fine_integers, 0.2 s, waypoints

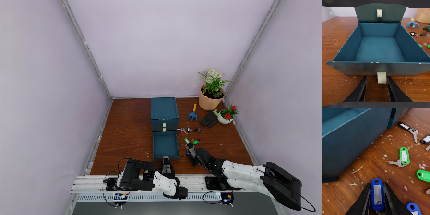R 180 -125 14, 58 47 -67, 64 -76 3, 25. L 112 42 33, 90 5 -43, 6 -100 0, 44. Camera -115 65 867, 65 0 -76, 0 -100 -1
17997,-12529,1402,-24883,-9244,-11251,2462,11167,4168,3337,-26278,-716,-16624,4370

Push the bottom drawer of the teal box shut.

18579,-12038,1625,-24466,-8679,-11912,2148,11516,4159,3381,-26278,-716,-16624,4394
